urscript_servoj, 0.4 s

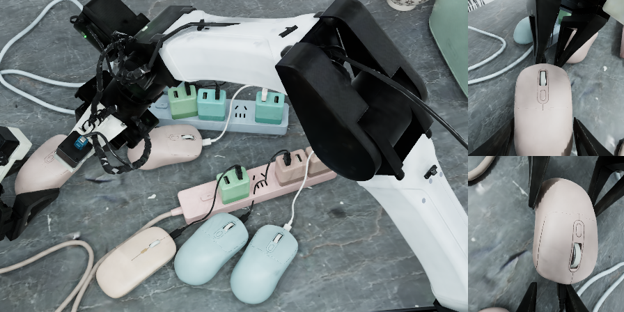R joints 47 135 105 -34 -27 -90, 312 153 50, -7 59 -80, 60 67 44, 26. L joints 11 79 12 16 48 47, 258 228 47, 57 -64 -52, -78 -62 -8, 65. Camera -119 -12 724, 50 -4 -87, -9 -100 0
servoj([0.8265, 2.3546, 1.8316, -0.5883, -0.4654, -1.5699]) # right
rq_move(181) # right
servoj([0.1960, 1.3762, 0.2044, 0.2858, 0.8313, 0.8280]) # left
rq_move(71) # left

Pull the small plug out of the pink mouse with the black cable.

servoj([0.8281, 2.3661, 1.8568, -0.5903, -0.4662, -1.5674]) # right
rq_move(255) # right
servoj([0.1977, 1.3792, 0.2078, 0.2815, 0.8301, 0.8295]) # left
rq_move(187) # left
